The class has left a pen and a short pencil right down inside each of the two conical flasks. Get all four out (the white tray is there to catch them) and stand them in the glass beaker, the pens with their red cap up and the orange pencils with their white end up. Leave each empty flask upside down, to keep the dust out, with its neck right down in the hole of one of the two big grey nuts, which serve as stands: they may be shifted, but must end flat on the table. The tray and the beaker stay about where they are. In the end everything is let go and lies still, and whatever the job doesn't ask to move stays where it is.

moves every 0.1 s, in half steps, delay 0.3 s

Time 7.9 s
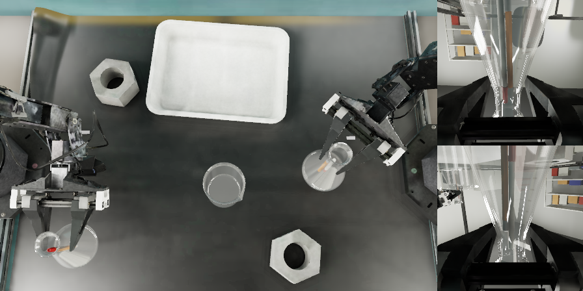C575 R550668287431526432570498428033 L432671250499524403600501499040

R496488508 L508492504
R494490509 L508492504
R494492509 L508494504
R496494508 L507496502
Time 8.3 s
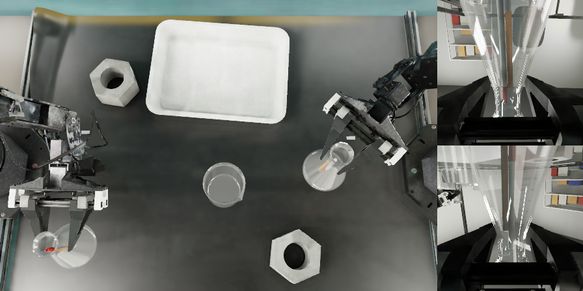C575 R550667287431526432570499428033 L432670250499524403600501499040

R498496504 L507498502
L503498500
hold
hold
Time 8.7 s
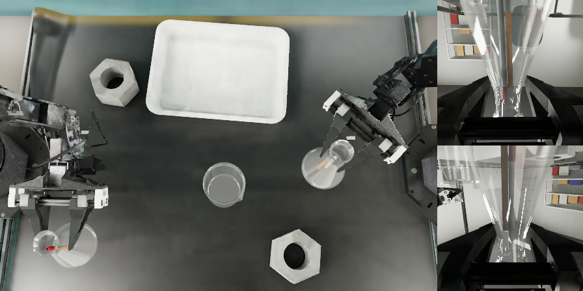C575 R550666288430526433569500428033 L432670251500523403600501500040

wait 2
R496502508508496491490
R494504515517490482490
R486508535538482464490
R481510552553476451490
R479512568566470441490
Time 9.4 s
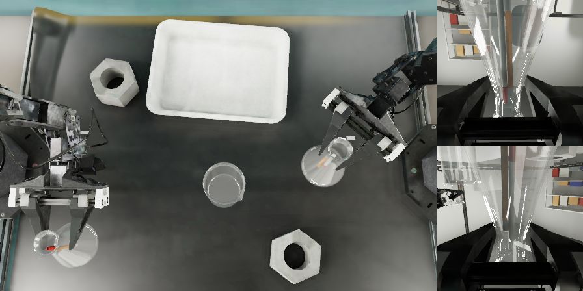C575 R549666290432531433570499429033 L433670251500523403600500500040

R477514577572466436490
R477514582575464434490
R476514585575464434490
R474510589577464440490
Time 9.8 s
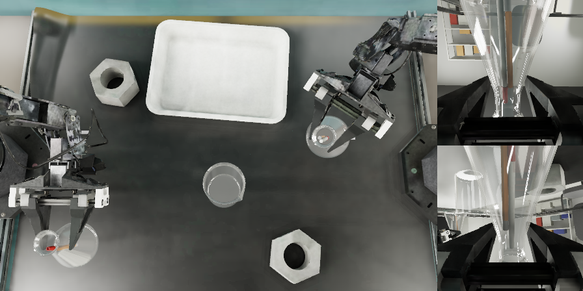C575 R545667300462572442579493439033 L433670251500523403600500500040

R472506593578462447490
R471506594572462483490
R471504594567462513490
R467502597556464548490
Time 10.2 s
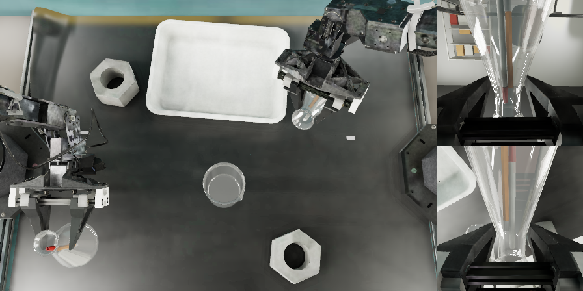C575 R540668311500596471585485450034 L433670251500523403600500500040

R469498596547464572490
R470494590537468580490
R474492582535472576490
R477490562528478564490
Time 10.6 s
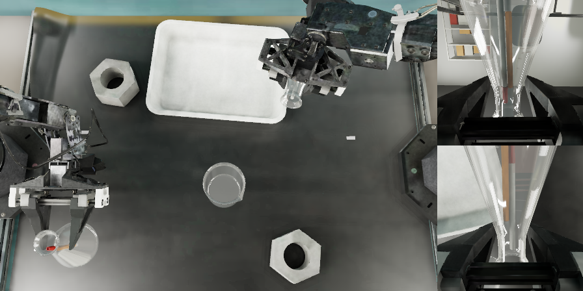C575 R534671326485599507595516473034 L433670251500523403600500500040

R478490551523484555490
R481494542519490546490
R486498538514498539490
R489498536512506533490
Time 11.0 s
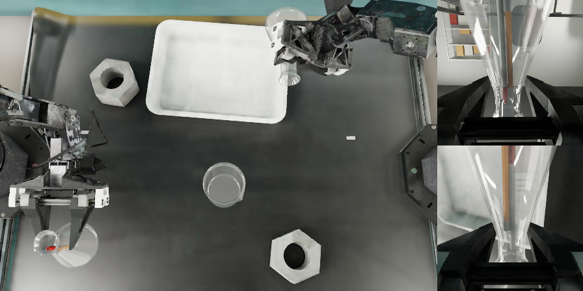C575 R532672337446583514583555495034 L433670251500523403600500500040

R492502536510512530490
R492504533510514530490
R495504534508516531490
R494504532507518532490
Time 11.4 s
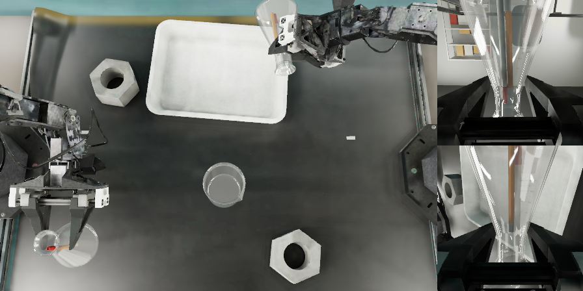C575 R529672342428567519569573504034 L433670251500523403600500500040

R499504528504518525490
R497504530505518526490
R494506532517512532490
R489510536528510537490
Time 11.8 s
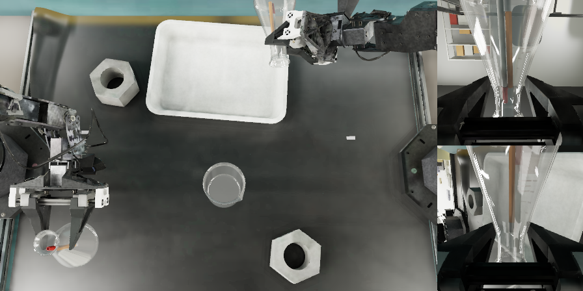C575 R527672347419551528554584504034 L433670251500523403600500500040

R489512528543502528490
R490518517558492514490
R488518501568482501490
R488518491575476494490
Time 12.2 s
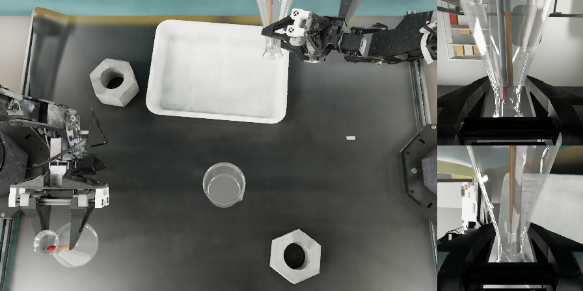C575 R525674352412529538537591517035 L433670251500523403600500500040

R488516481576476491490
R490514477573476491490
R491508474565478494490
R492502473560480497490
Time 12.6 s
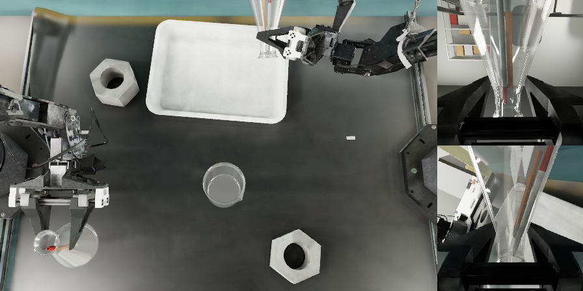C575 R523678352408513536534573560035 L433670251500523403600500500040

R495492476553484501490
R495486476546486501490
R498474481537490500490
R501464482530492500490
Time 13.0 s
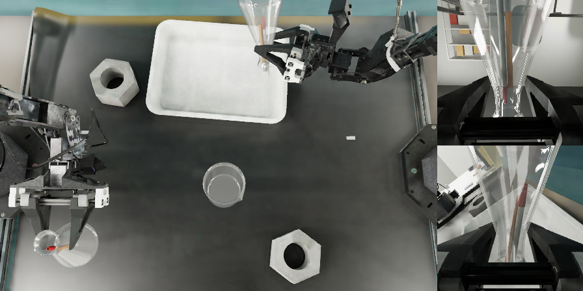C575 R522679349404504528527544586035 L433670251500523403600500500040

R499454486526492501490
R499448486524492502490
R499458488520494503490
R500466493514496502490
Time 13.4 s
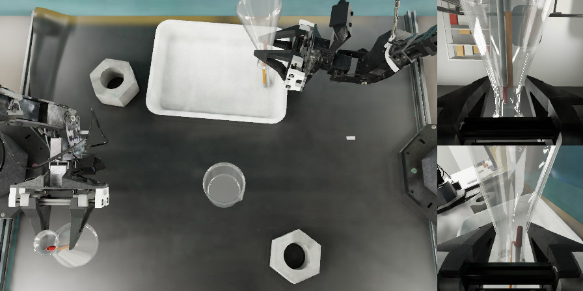C575 R521676348403499524523529593035 L433670251500523403600500500040

R501478494508498501490
R501484494506498501490
R501490494
R502490496
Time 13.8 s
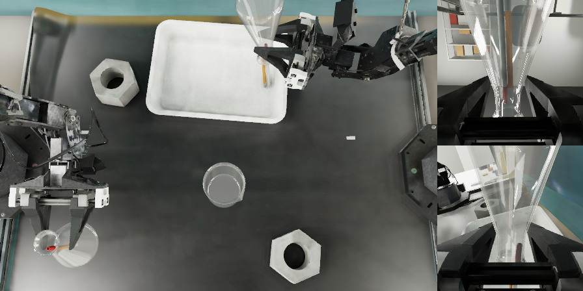C575 R521671347402496521520520596035 L433670251500523403600500500040

R501488494
R501488494
R501492494
R502498496
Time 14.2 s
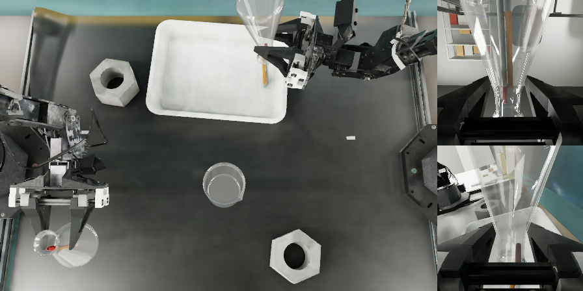C575 R521670347402496521520520596035 L433670251500523403600500500040

hold
hold
hold
hold
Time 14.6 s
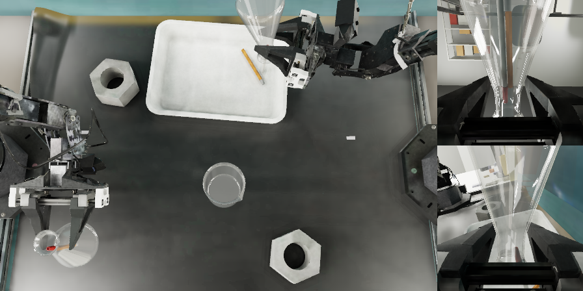C575 R521669346402495520519518596035 L433670251500523403600500500040

hold
hold
hold
R484502502502500499490 L505496514501494492490
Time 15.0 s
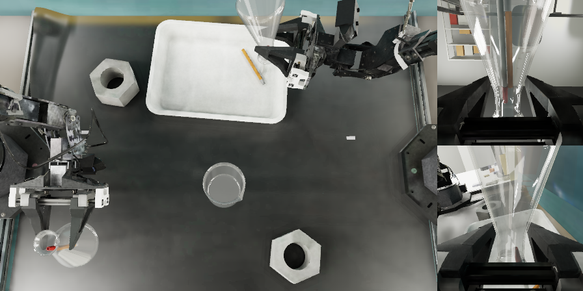C575 R521669346402495520519519596035 L433670251500523403600500500040

R470504503503498500490 L509492528504488485490
R443502510507496500490 L525484564507472470490
R425504513509496498490 L535480591512462459490
R410506517510496497490 L549476616519452448490
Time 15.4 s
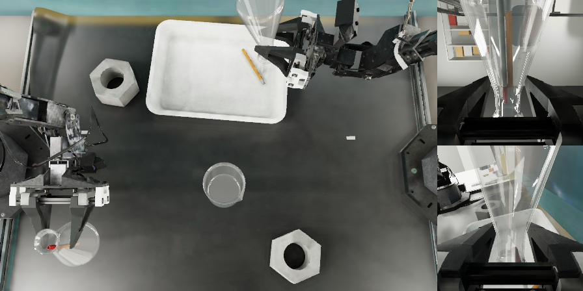C575 R520669347402495521520517596035 L434669253504524403600496503040

R407504519509496498490 L557476627525450446490
R425506496509488498490 L558482631531450447490
R445502476507480500490 L558484634535450449490
R487502432506466498490 L558488634538450454490
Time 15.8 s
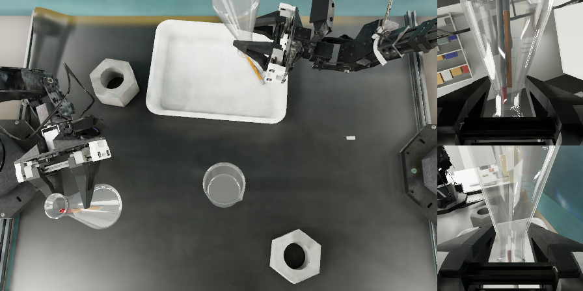C575 R507669350402495519518511598035 L442665271537528411590465527040

R521504397503454498490 L559492636542450456490
R543502370503446498490 L560498637546452461490
R553492363504442499490 L560500640548452464490
R555492357504440499490 L560502640552454469490
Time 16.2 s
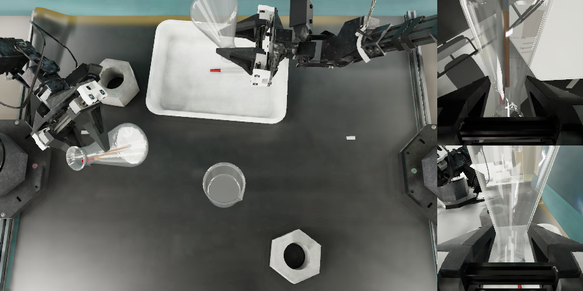C575 R504671341400497501500507600035 L452663294570529434564434539040

R555494349503438498490 L559506643554454472490
R555496349503438498490 L560510640556456478490
R556498348503438498490 L560512637557456483490
R559500349503438498490 L561516635559458489490
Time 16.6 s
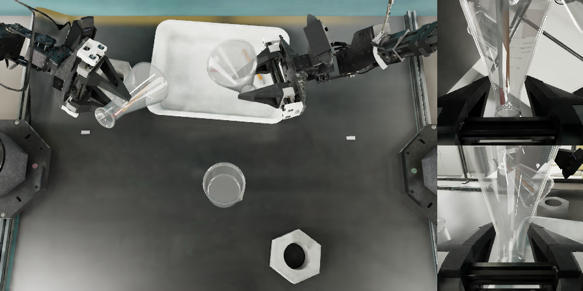C575 R513670318406499466466504594035 L462664318590528466539412528040

R560500350502438496490 L561520632558460491490
R560502350502438496490 L556526618559468496490
R562502352502438496490 L551526605560474497490
R561504355502438493490 L539524568565490497490
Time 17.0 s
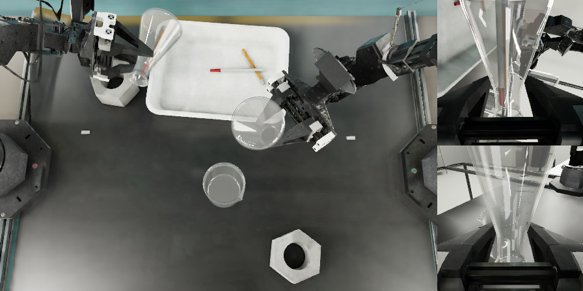C575 R522669294425502434434502575035 L472668342596526500526404502040

R562504356502440493490 L533520538571504495490
R552508369504446495490 L523518518575516494490
R540512383502454496490 L516514508578520494490
R520520413500470497490 L512508503577522493490
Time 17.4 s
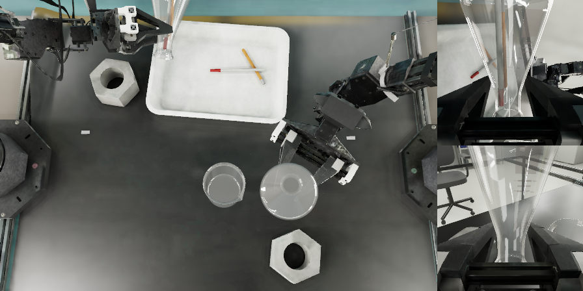C575 R532669270453505412412501547035 L478675356596521518527410465040

R503528438500484497490 L508502501576522491490
R494528465 L505498496567518490490
R492524479 L504494489562516489490
R493516490 L504486485552514489490
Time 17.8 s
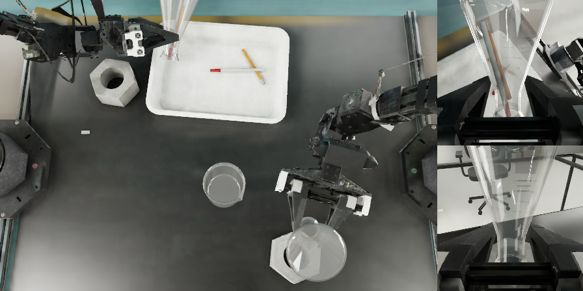C575 R537671253474507404404501527035 L480678356599511513517436425040

R494512495 L502480483544514489490
R495508496 L499468486536510491490
R495508496 L496460485531508492490
R495508496 L498452487527506492490
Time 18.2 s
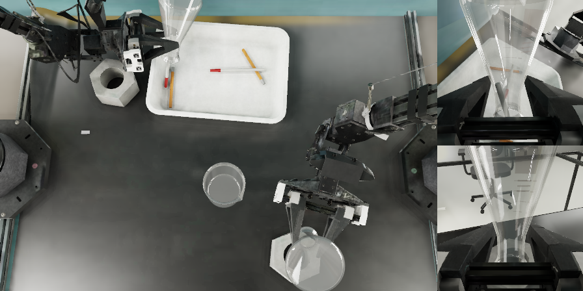C575 R537673251474507404404501526035 L480678354600502506507463407040

R495508496 L498448487524506492490
R496506495 L497454490518506494490
R498504497 L498464494514504495490
L498472497509502496490
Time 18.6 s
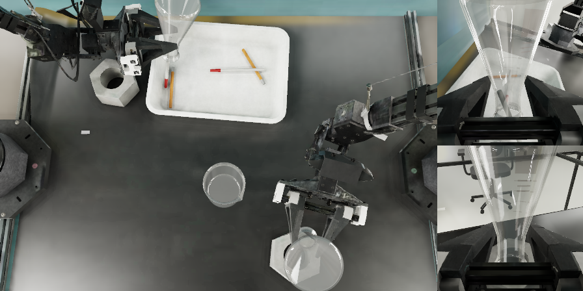C575 R536674251474507404404502526035 L480673352600498502502477403040

L499480496508502497490
L499482496506500498490
L498484497506500498490
L499484498
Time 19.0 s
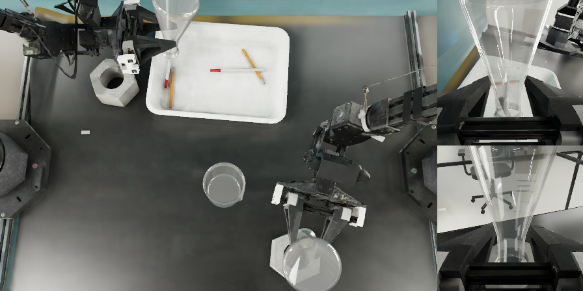C575 R536674251474507404404502526035 L480671352600497501500480402040

L499486496
L499490496
L500494497
L500498497
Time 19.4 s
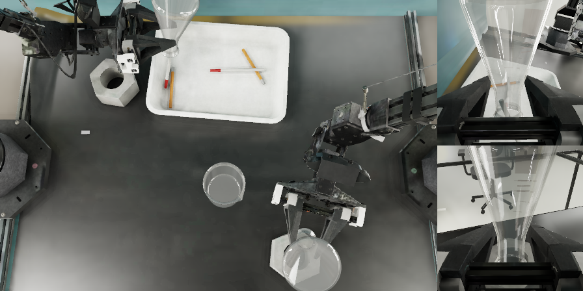C575 R536674251474507404404502526035 L480669352600496501500482402040

hold
hold
hold
hold
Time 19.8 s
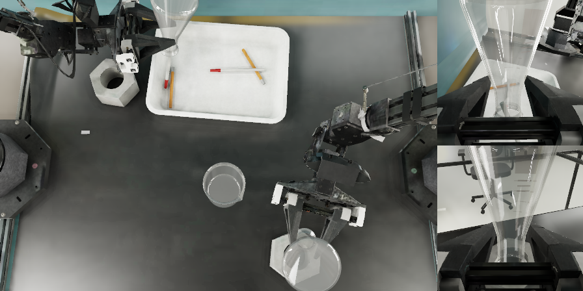C575 R536674251474507404404502526035 L479669351600496501500483401040

R499504496 L517500500502502499490
R497506492 L531500502504504499490
R494516485 L558500504507504500490
R492524479 L577504503507504500490
R491528474 L589506506508502501490
R491528474 L594506505510502500490
R492524479 L560504507508506501490
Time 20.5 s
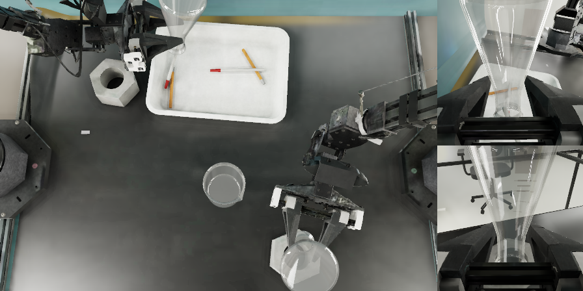C575 R535677249474507404404502526035 L487668352600496499499487401040

R492522483 L526506508506512501490
R495518486497502502490 L458504501505520504490
R497516490494500505490 L406506491504528505490
R497510500485500506490 L368502487504532505490
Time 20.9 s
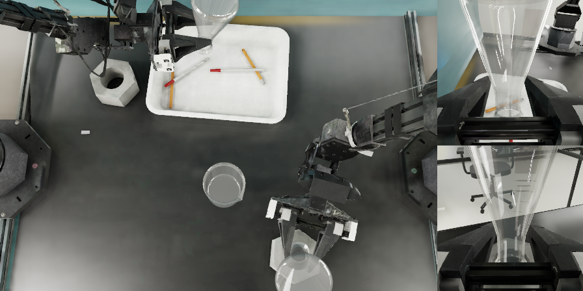C575 R534681245474507404404502526035 L498668351600497494494493400040

R498508511480502507490 L354496479505536504490
R504502515476502508490 L352494473506538505490
R505500516473502510490 L353496470505540506490
R504498515478500507490 L355498473508540507490
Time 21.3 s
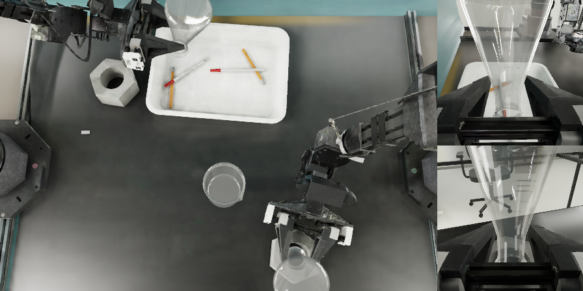C575 R533684243474500404404501526035 L478669349597500475475496403040

R504498512484500505490 L353498477509540506490
R504500509491500502490 L374506479506534505490
R503504508 L396512481504530505490
R502506506 L445520473501520504490
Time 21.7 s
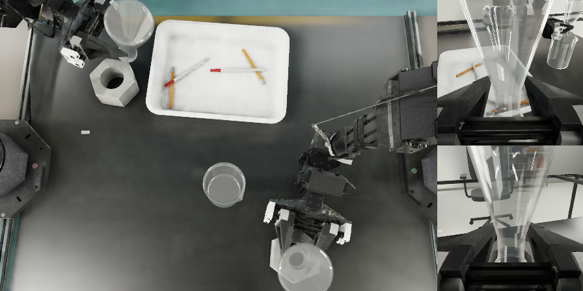C575 R534684244474486404404500526035 L456669344589504455455499410040

R502504506 L483528470498512501490
R502506506 L503528478
R502506506 L511524484
R501506504 L507518490
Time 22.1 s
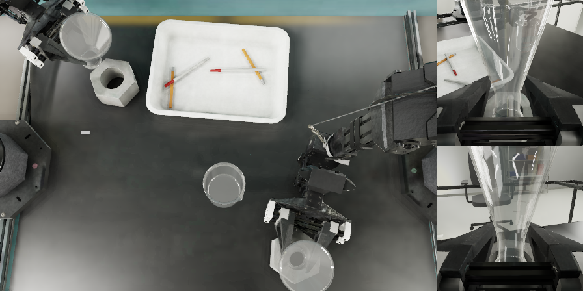C575 R534684245474483405403500526035 L440670340581508442442502419040

R501504504 L504512495
R501504504 L503510498
R501504504 L503508498
R501504504 L502508496
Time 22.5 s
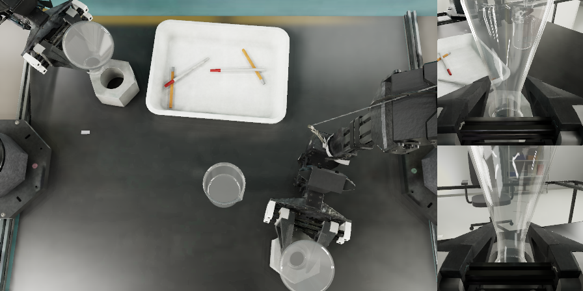C575 R534684245474483405403500526035 L441672338580509441441502420040

R501504504 L502506496
R501504504 L502504499
R499504506
R501504504
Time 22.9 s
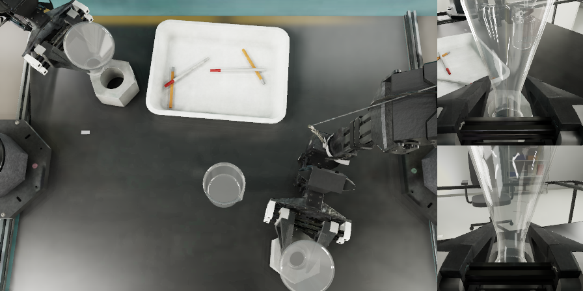C575 R534684245474483405403500526035 L441673338580508441441500419040

R501504504
R501504504
R501504504
R501504504
R502502506 L505502496
R503500508 L509504496
R504498509502502499514 L518510494
R506496511 L526514491
R507496512 L529518488
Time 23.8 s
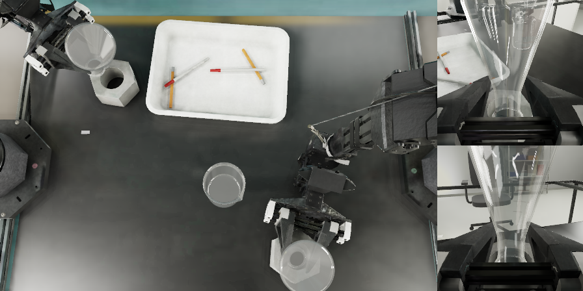C575 R534684245474483405403500526035 L442674337580507441441499419040

R510494507500500497492 L528520487
R511494504 L522520489
R510494503 L517518490
R508494501502498499504 L511518492
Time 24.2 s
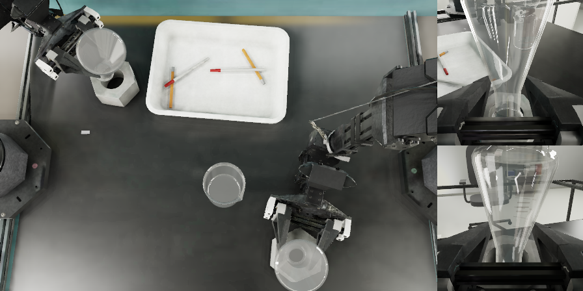C575 R534684247473483405404500527047 L446677336580507441441499420040

R508494501 L508518494499498496490
R506492501500498500520 L502514503497498492490
R506492501500500500518 L497512512496498488490
R505492504502500499510 L493510510491498484490
